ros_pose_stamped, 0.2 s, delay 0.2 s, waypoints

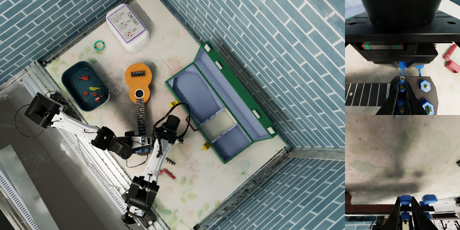R 262 -108 51, -26 19 -95, -57 -82 -1, 21. L 222 -80 72, 58 -39 -72, -56 -83 -1, 16. Camera 307 -181 1269, 8 10 -99, 77 -64 0
right_pose: {position: {x: 0.2623, y: -0.1078, z: 0.0513}, orientation: {x: -0.942, y: 0.294, z: 0.154, w: 0.051}}
right_gripper: {position: 0.0212}
left_pose: {position: {x: 0.2217, y: -0.0799, z: 0.0723}, orientation: {x: 0.885, y: -0.275, z: 0.360, w: 0.107}}
left_gripper: {position: 0.0161}

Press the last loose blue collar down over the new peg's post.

right_pose: {position: {x: 0.2626, y: -0.1086, z: 0.0511}, orientation: {x: -0.939, y: 0.297, z: 0.165, w: 0.054}}
right_gripper: {position: 0.0700}
left_pose: {position: {x: 0.2211, y: -0.0795, z: 0.0743}, orientation: {x: 0.888, y: -0.287, z: 0.344, w: 0.105}}
left_gripper: {position: 0.0235}
